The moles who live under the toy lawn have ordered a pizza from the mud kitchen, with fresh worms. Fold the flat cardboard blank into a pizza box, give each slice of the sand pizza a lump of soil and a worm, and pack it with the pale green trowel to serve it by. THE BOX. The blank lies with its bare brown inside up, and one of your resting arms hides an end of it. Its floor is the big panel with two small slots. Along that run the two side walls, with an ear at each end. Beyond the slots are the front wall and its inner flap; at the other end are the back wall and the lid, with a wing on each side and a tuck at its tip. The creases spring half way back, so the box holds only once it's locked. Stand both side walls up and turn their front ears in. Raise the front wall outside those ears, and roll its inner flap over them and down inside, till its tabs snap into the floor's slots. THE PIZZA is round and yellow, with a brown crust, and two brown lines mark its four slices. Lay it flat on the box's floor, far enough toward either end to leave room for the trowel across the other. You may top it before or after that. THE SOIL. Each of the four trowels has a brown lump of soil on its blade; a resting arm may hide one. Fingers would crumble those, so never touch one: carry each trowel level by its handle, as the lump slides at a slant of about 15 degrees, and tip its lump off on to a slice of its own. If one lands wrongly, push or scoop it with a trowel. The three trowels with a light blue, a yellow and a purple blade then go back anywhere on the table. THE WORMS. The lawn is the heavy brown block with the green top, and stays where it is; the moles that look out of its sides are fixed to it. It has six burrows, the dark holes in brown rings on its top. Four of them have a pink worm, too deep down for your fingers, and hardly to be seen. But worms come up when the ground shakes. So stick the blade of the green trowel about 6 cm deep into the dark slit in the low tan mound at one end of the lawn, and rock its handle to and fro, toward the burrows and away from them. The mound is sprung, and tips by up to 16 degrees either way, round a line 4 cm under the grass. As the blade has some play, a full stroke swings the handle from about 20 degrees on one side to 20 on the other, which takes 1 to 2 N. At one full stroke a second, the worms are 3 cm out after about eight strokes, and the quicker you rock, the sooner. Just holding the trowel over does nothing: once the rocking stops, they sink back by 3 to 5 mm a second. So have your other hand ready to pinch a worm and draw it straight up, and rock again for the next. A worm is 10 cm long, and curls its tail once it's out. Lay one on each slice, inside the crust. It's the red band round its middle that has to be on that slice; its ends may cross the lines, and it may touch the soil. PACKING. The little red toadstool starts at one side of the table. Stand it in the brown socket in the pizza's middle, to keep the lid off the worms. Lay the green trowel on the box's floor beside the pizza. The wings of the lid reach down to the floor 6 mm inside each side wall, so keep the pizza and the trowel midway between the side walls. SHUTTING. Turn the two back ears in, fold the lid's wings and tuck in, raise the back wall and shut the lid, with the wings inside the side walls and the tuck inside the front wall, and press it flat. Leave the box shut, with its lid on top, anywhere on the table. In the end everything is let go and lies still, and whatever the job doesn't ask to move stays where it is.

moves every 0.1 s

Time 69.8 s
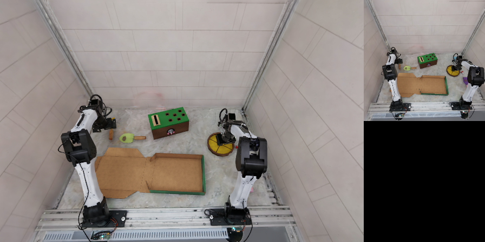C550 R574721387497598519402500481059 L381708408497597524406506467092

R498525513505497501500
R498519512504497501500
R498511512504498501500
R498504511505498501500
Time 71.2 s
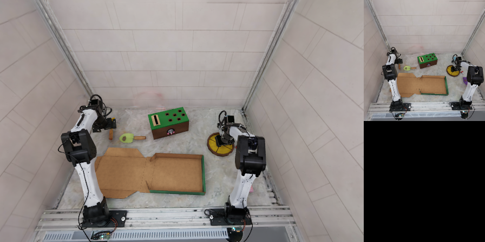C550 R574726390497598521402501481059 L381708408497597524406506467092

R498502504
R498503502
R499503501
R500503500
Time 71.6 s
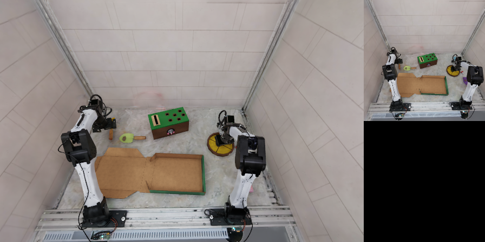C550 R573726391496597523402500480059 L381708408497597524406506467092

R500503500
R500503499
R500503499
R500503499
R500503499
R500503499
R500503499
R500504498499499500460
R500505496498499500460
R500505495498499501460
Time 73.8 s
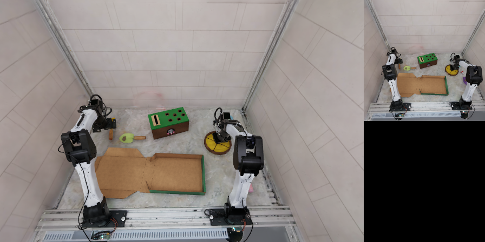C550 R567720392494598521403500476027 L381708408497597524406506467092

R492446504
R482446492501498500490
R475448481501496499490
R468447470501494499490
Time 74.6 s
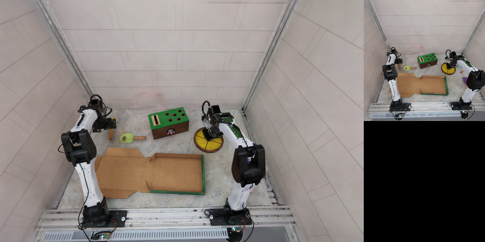C550 R545699381490597520408499461027 L381708408497597524406506467092

R459484456501494499490
R457488457501495499490
R456488460503495499490
R455487463504496499490
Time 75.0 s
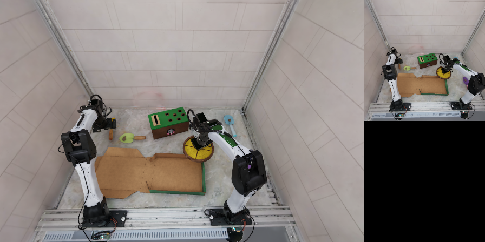C550 R528700367489598515414498450027 L381708408497597524406506467092

R456488465505496500490
R456488467506496500490
R456488468506497501490
R455488469506497502490
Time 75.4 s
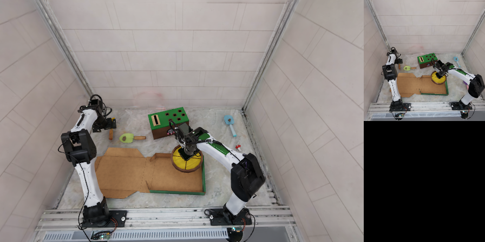C550 R511701353488598513420499440027 L381708408497597524406506467092

R455489471506497502490
R460496476506499502490
R464502481505500502490
R468510486505501501490
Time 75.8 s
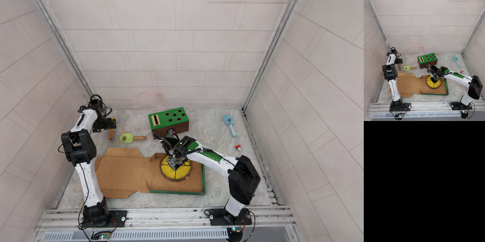C550 R496702342486598514425498433027 L381708408497597524406506467092

R470516489504501501490
R480509495505502501490
R489500503505503502490
R496492509505504502490
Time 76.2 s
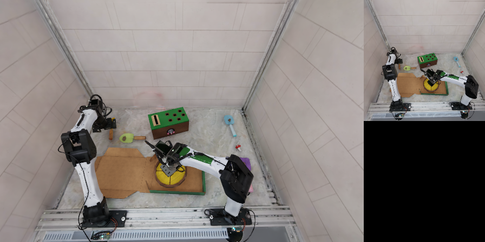C550 R490708338486598513427499432027 L381708408497597524406506467092

R499491510505504502490
R500491509505504501490
R500491509505504501490
R500491508505503501490
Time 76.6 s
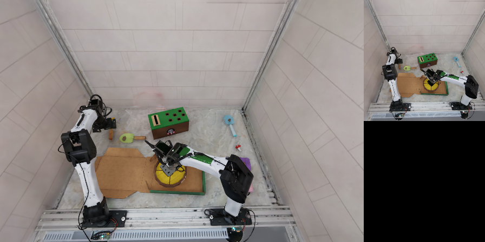C550 R490708338486598514426499433027 L381708408497597524406506467092

R500491508504503501490
R500491507504503501490
R500491507504503501490
R500491507504503501490
R500491507504503501490
R500491507504503501490
R500491507504502501490
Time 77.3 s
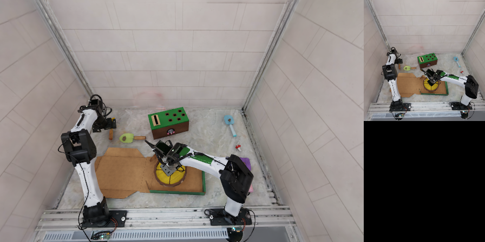C550 R491707339487598515425500434027 L381708408497597524406506467092

R499492506503502502490
R498492504503501502490
R498492504502501502490
R498492504502500502490
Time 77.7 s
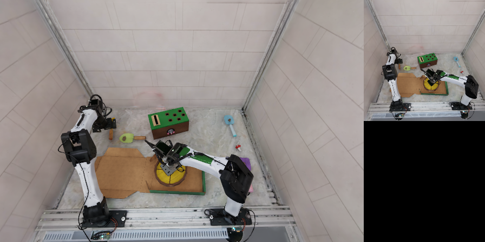C550 R491707340487598516425501434027 L381708408497597524406506467092

R498492503
R498492503
R498492503
R498492503
R498492503
R498492503
R498492502
R498493502
R499494501
R499496501
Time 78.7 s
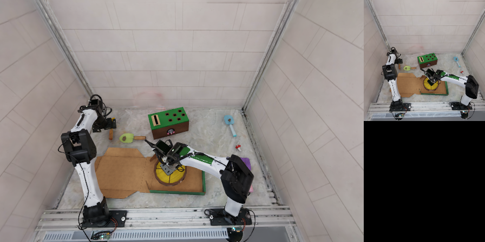C550 R490706340486598517425501434027 L381708408497597524406506467092

R499496501
R499496501
R499496501
R499496500
R500497500
R500497500
R500497500
R500498500
R500498500
R500498500
R500498500
R500498500
R498507502
R496515503
R496527503
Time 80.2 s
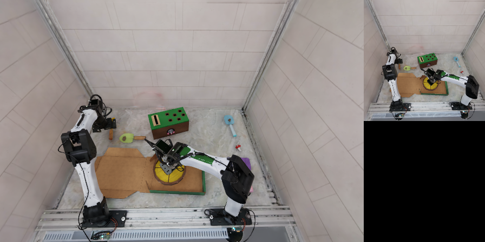C550 R489706341484597519425500434027 L381708408497597524406506467092

R499540501
R503549498498500497490
R503552498498500497490
R501544499
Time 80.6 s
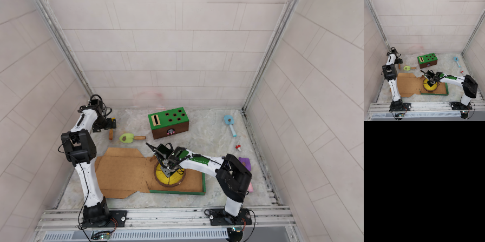C550 R489715341484597519425500434027 L381708408497597524406506467092

R500536500
R499530500
R501530499
R503527498498500497490
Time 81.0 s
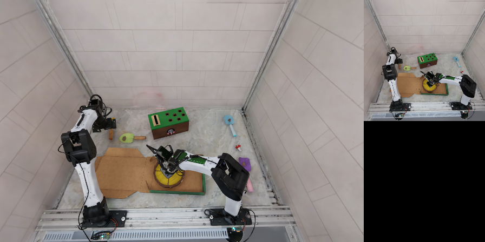C550 R488720342482596520425500434027 L381708408497597524406506467092

R505524497497501496490
R506520496497501496490
R506518496497500496490
R506518496497500496490
R507518495497500496490
R506518495497500496490
R507518495497500496490
R507518495497500496490
R507518495497500496490
R507519495497500496490
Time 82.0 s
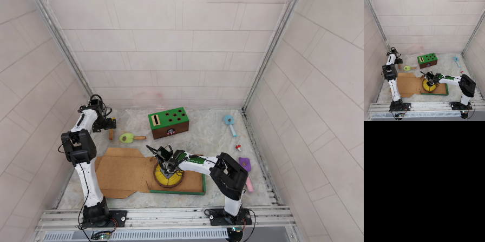C550 R487721342482596520425499434027 L381708408497597524406506467092

R507518495497500496490
R507517495497500496490
R505513496498500497490
R505512496498500497490
R505512496498500497490
R506512496498501497490
R506512496498501497490
R506512497498501497490
R505512497498501497490
R505511497498500497490
R505512497498500497490
R505512497498501497490
R505512497498501497490
R508517495497501495490
R510523493495501494490
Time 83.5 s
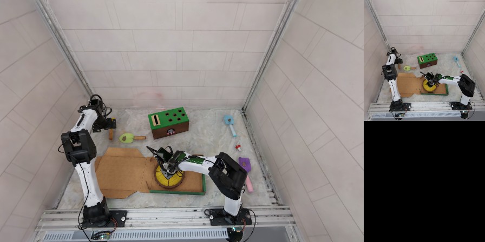C550 R488723342483597519425500434027 L381708408497597524406506467092

R510523493495501494490
R509520494496501495490
R505509496498500498490
R502502498499500500490
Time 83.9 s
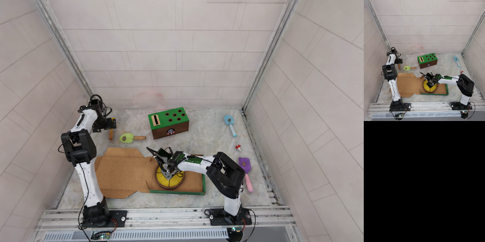C550 R489725341485597518425501434027 L381708408497597524406506467092

R502502498
R502502497
R502502497
R502502497
R502502498
R502502497
R502502497
R502502497
R502502498
R502502498
R502502497
R502502497
R502502497
R502502498499500499534
R502502497499500499534
R502502498499500499528
R502502498
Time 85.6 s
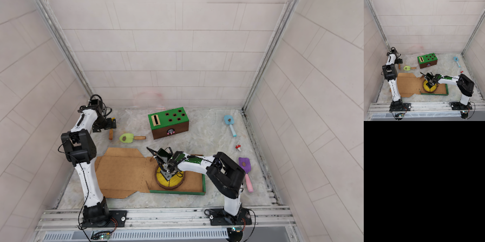C550 R489725341485597518425501434059 L381708408497597524406506467092

R502502498
R502502498
R502489498
R503475498
R502458499
R500444500
R506443498499501500500
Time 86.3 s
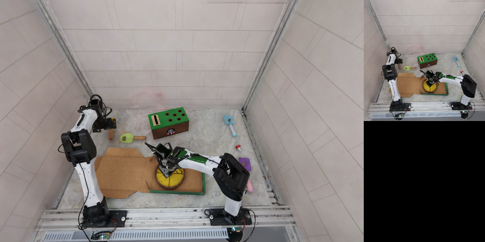C550 R487712343482596520425500434059 L381708408497597524406506467092

R515449494497501498500
R542468488493504497500
R563483485490507498500
R581496483489509500500
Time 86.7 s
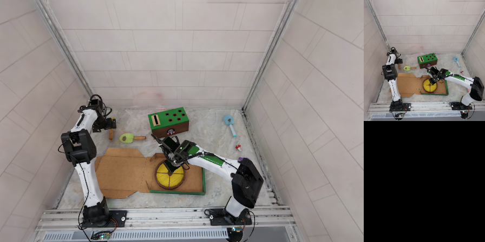C550 R498700342481596519421496439059 L381708408497597524406506467092

R585503480489509503500
R580507479490508506500
R574507480493507509500
R571507480496506512500
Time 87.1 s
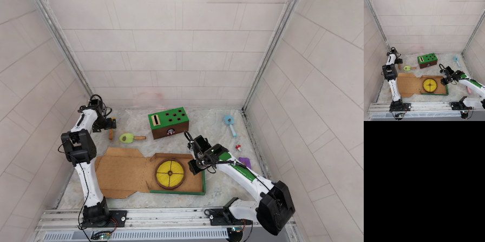C550 R528701338477596518412487454059 L381708408497597524406506467092

R570508480499506513500
R568509479503506513500
R565510478506505513500
R562512478511504512500
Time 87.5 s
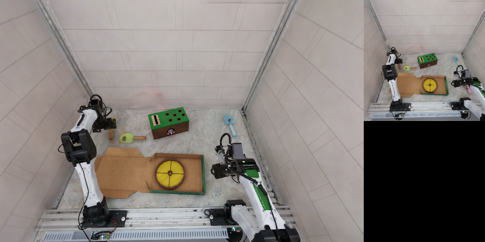C550 R556703335472591531406480474059 L381708408497597524406506467092

R559512479515503511500
R555513480520502508500
R551511484525501505500
R547510488529502499500
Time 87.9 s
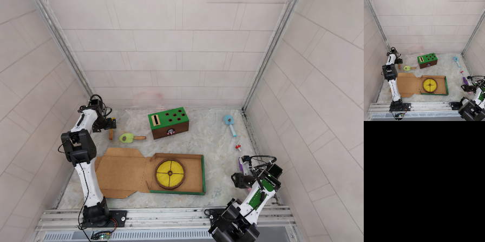C550 R583707328478583552402479492059 L381708408497597524406506467093

R545510492531503494500
R543509497532506486500
R543509501531508481500
R532514505524506483500
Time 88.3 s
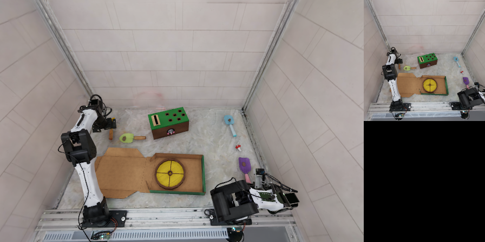C550 R598713324495569572401489504059 L381708408497597524406506467093

R523519507519503487500
R513512508513500492500
R508502507510499494500
R505494506507499496500
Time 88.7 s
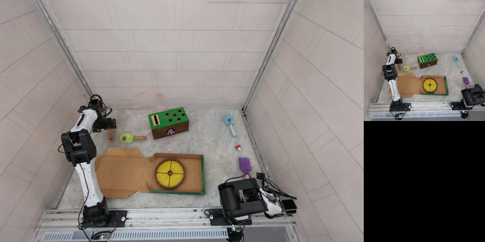C550 R603717325503563578400499505059 L381708408497597524406506467093

R500494505506499499500
R496496504505499502500
R495496504505499503500
R494497504505499503500
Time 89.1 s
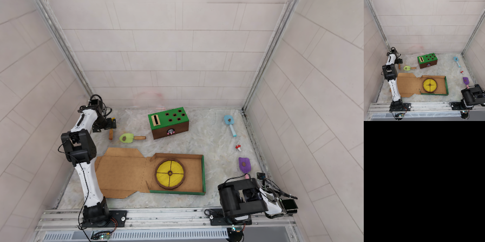C550 R605717325504562578400501504059 L381708408497597524406506467093

R494497504505499504500
R493497504505499504500
R493497504505499504500
R493497504505499504500
R493497503505499504500
R493497503505500504500
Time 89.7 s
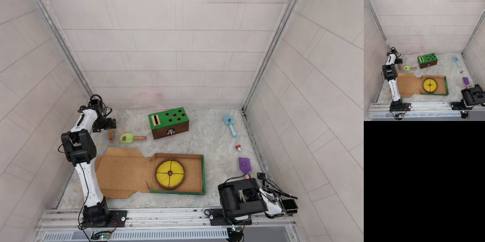C550 R605716325505562578400502504059 L381708408497597524406506467093

R493504505505500505500
R492510506505499505500
R492516507504499505500
R493517507504500505500
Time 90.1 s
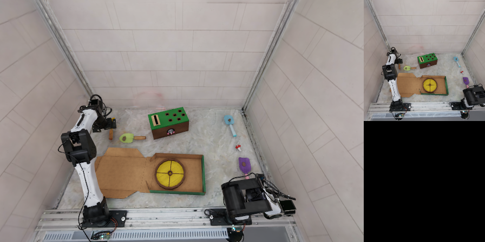C550 R604720325505562578400502505059 L381708408497597524406506467093

R495517508504499504500
R496517508504500503500
R497511507504500503500
R497506505503500502500
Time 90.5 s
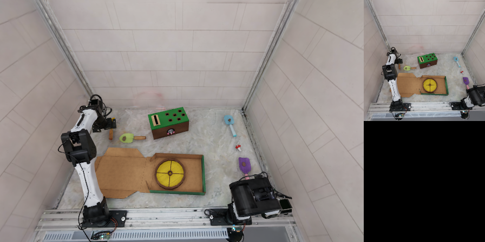C550 R605724327504559581400500505059 L381708408497597524406506467093

R495506501
R493506500500499504500
R492506499499499504500
R492506499499499505500
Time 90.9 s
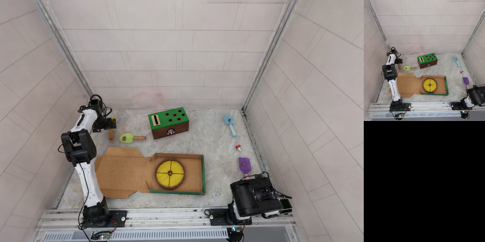C550 R605723328505558581400501505059 L381708408497597524406506467093

R492506499499499504500
R492506499499499504500
R493506499499499504500
R492507499499499504500
R492506499499499504500
R492506499499499504500
R492507499498499505500
R488510498498499507500
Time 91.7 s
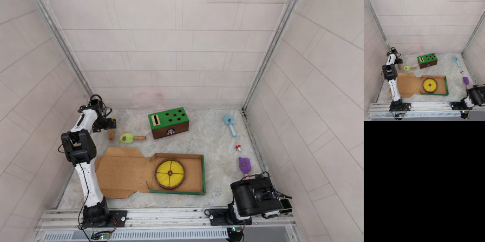C550 R605723328505557582400501505059 L381708408497597524406506467093

R484513498497499509500
R485512498497499508500
R485512497496499508500
R489509497497499505500
R493506498497500503500
R493506498497500503500
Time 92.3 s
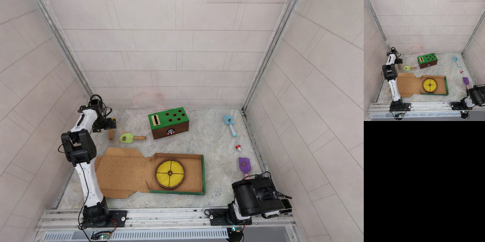C550 R605723328505557582400501505059 L381708408497597524406506467093

R493506498497500503500
R492506498498500504500
R491507498498499505500
R491507498498499505500
R491507498498499505500
R491507498498499505500
R491506498498499505500
R491506498498499505500
R491506498498499505500
R491507498498499505500
R491507498498499505500
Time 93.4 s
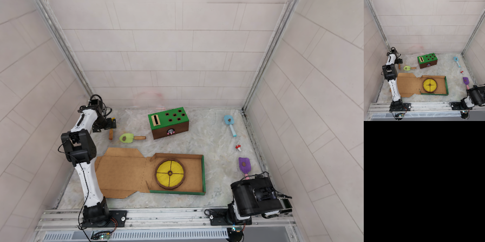C550 R605723328505557582400502505059 L381708408497597524406506467093

R492506498498500505500
R492506498498500505500
R488509497497500507460
R484512497496499509460
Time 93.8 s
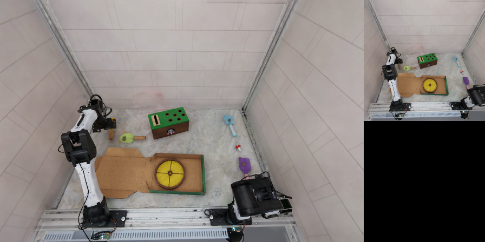C550 R605723328504557582400501505033 L381708408497597524406506467093

R485512497496499508460
R486512497497500508475
R487512497496500507476
R487512496496500507476
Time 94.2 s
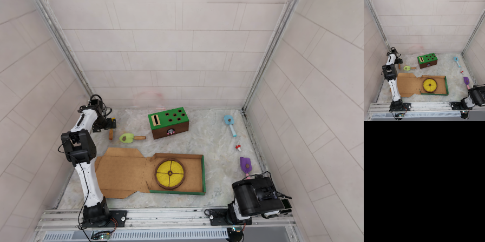C550 R604724328504557582400500505025 L381708408497597524406506467093

R489507497496500506490
R491502497497500504490
R493495497497500504490
R495487498498500503490
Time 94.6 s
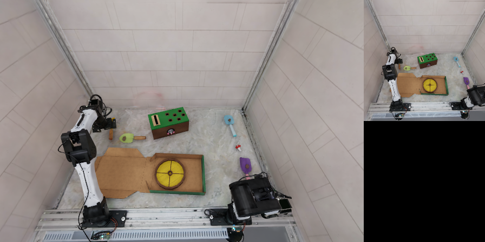C550 R604723327504559581400500505025 L381708408497597524406506467093

R496475499499500503490
R497465501501500503490
R494460502502499504490
R490459502502498507490
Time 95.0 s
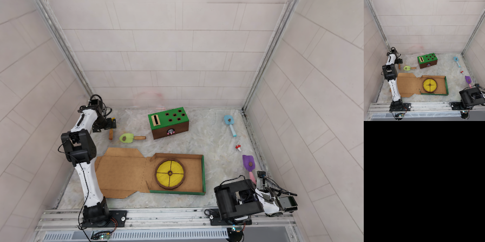C550 R606713327507559580400506505025 L381708408497597524406506467093

R483466505501494509490
R478472508501490509490
R471483512501484508490
R467490515501479507490
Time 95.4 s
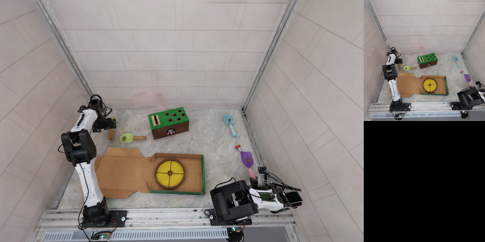C550 R601705330497560580400502494025 L381708408497597524406506467093

R464494516501476506490
R465494516502475505490
R463493515502475503490
R462493515502475503490
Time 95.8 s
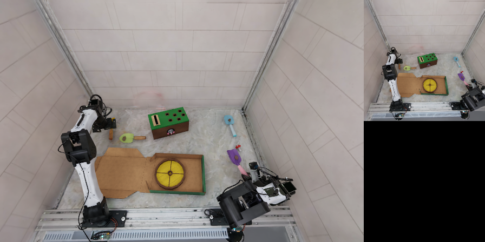C550 R589706335474561575405500467025 L381708408497597524406506467093

R460493514502475503490
R460494512502475504490
R460494511501476505490
R459494511501476505490
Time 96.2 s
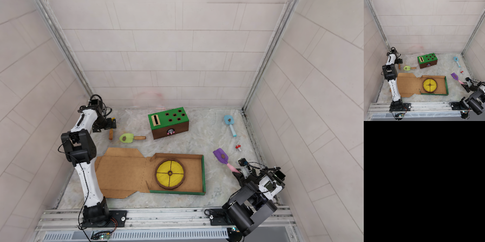C550 R575706340454561565419500442025 L381708408497597524406506467093

R458493511501476504490
R458493511501477504490
R458493512500477504490
R459494513500478504490
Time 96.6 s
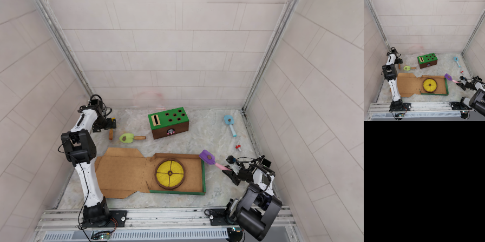C550 R559705342437561548439500421025 L381708408497597524406506467093

R459494513500479504490
R459494513500479504490
R458494514499479504490
R457494515499479503490
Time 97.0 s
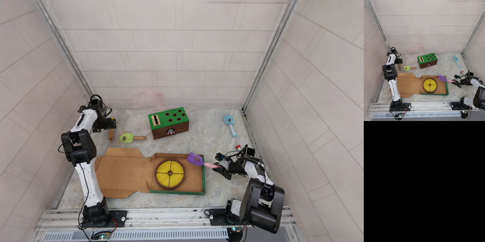C550 R543705344426561529463499407025 L381708408497597524406506467093

R456494514499479503490
R456494513499479503490
R460494513499481501490
R463493514500484499490
